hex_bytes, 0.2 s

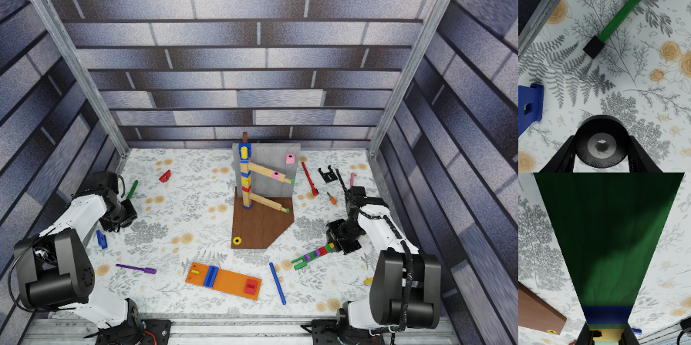R 236 802 354, -23 97 1, 39 10 -91, 22. L -465 797 446, -18 95 26, 81 0 59, 47. Camera 875, 0 77 64, 100 0 0

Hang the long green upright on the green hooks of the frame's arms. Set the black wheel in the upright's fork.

7C16C36E59459D762AFFF7759606257049319F5F41
